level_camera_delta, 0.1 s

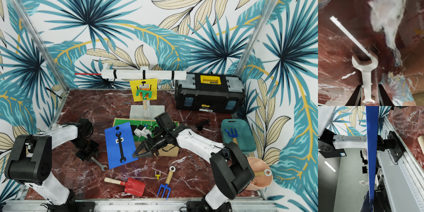R -83 678 278, -86 14 -49, 14 99 3, 4. L -319 879 340, 20 97 -15, 58 1 81, 27. Camera 896, 1 78 62, 100 -2 0

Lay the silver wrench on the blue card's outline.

R500500500500500500496 L501505492498500499499
